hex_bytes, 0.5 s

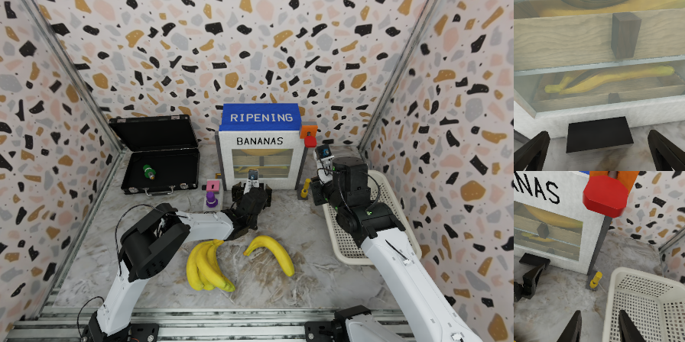R 189 523 409, -6 54 84, 96 -21 21, 36. L -4 707 514, 8 32 94, 100 1 -9, 95. Camera 795, 1 77 64, 100 -1 0

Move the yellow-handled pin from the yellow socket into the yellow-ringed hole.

780830887863674C0D9DD800800800800800800000
